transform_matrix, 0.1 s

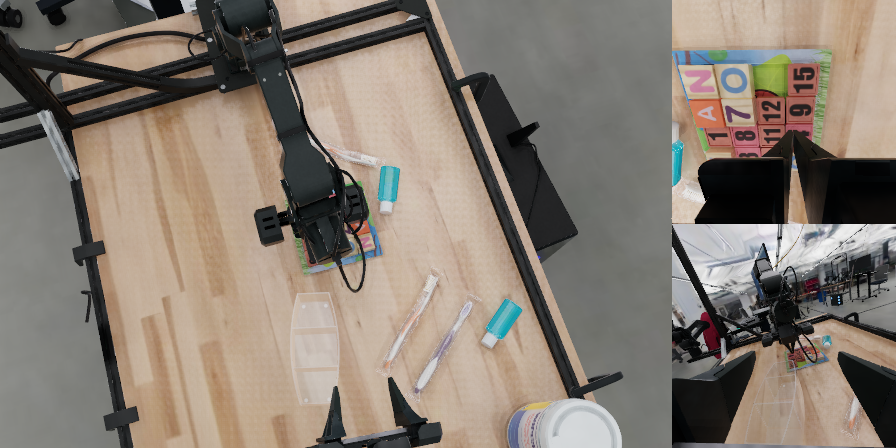R 26 -216 185, 11 99 -1, 95 -11 -28, 80. L 32 88 35, 0 4 -100, -100 2 1, 0. Camera -28 -254 1156, 9 28 -96, 96 -29 0
right matrix: 0.276 0.954 0.114 0.026 -0.018 -0.114 0.993 -0.216 0.961 -0.277 -0.014 0.185; gripper: 0.080
left matrix: -0.025 -1.000 -0.005 0.032 -0.999 0.025 0.037 0.088 -0.037 0.006 -0.999 0.035; gripper: 0.000

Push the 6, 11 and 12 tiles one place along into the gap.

left matrix: -0.021 -1.000 -0.011 0.040 -0.999 0.021 0.033 0.113 -0.033 0.012 -0.999 0.035
